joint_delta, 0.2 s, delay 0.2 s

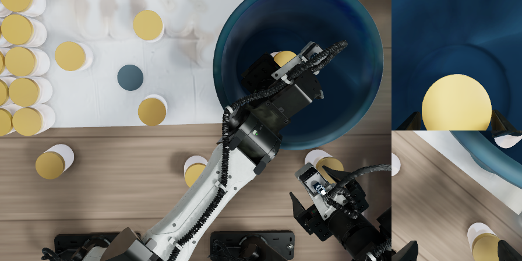R joints -40 71 64 -77 -25 -79, 204 -257 171, 34 28 -90, 64 -77 1, 75. L joints -44 129 108 -36 0 0, 412 -211 87, 40 -37 -84, -68 -73 0, 66. Camera 431 -17 855, -18 -3 -98, 0 -100 3

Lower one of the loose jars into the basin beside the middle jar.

R500500500500500500499 L498495618374487499508
